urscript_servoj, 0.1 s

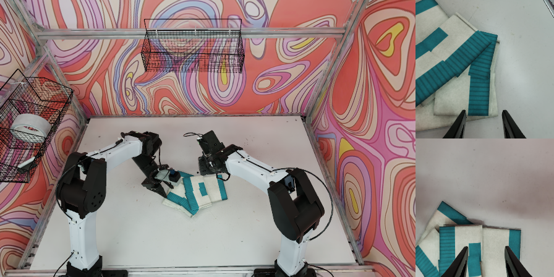R joints 35 105 77 -33 5 22, 377 -60 105, 45 21 -87, 22 -97 -12, 41. L joints -21 120 88 -71 34 97, 294 97 70, -35 -47 -81, -89 44 13, 41. Camera -123 -55 887, 63 0 -77, -1 -100 0
servoj([0.6105, 1.8316, 1.3358, -0.5683, 0.0888, 0.3904]) # right
rq_move(143) # right
servoj([-0.3616, 2.0888, 1.5431, -1.2307, 0.5926, 1.6998]) # left
rq_move(142) # left

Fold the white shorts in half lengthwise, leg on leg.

rq_move(145) # right
servoj([-0.3930, 2.0979, 1.4982, -1.1845, 0.5961, 1.7163]) # left
rq_move(144) # left
